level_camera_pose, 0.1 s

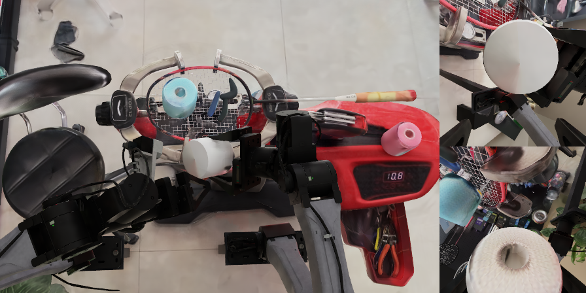R 77 766 186, -77 59 23, 6 42 -90, 80. L 21 731 110, 73 61 31, 62 -78 8, 92. Camera 1932, 11 96 26, 99 -11 0
R519691297423559523506542410080 L505683278573561531562422508092

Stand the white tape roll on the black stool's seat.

R519689298423556528504549413063 L506680279575556534557418508092
